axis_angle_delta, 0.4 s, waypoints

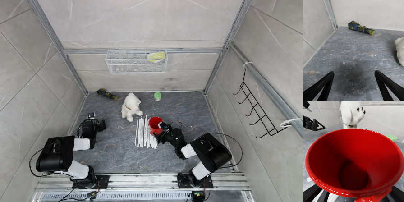R 298 -101 79, 69 64 -33, 69 -73 2, 89. L 375 352 70, 88 17 -45, 19 -98 0, 94. Camera -122 -55 891, 65 0 -76, 0 -100 -1

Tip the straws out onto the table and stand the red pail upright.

right position: -0.1 0.0 0.5; rotation: 0.65 0.67 0.37 1.7; gripper: 4.9
